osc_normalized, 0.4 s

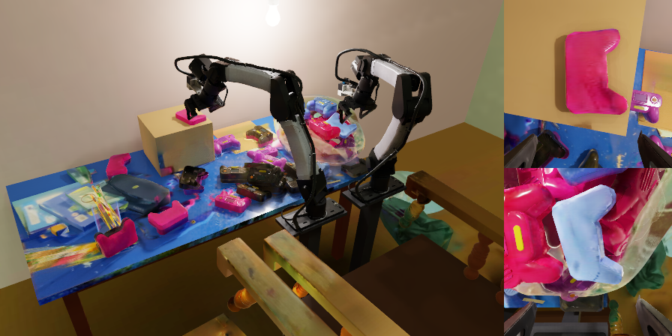R 229 -194 182, 30 1 -95, -1 -100 -1, 91. L 476 318 223, 56 11 -82, 19 -98 0, 91. Camera -777 828 864, 72 -42 -55, -50 -86 0

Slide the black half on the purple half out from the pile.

[-0.015, 0.045, 0.131, -0.003, -0.025, -0.210, -1.00, -0.301, 0.154, -0.105, 0.037, 0.156, -0.228, -1.00]
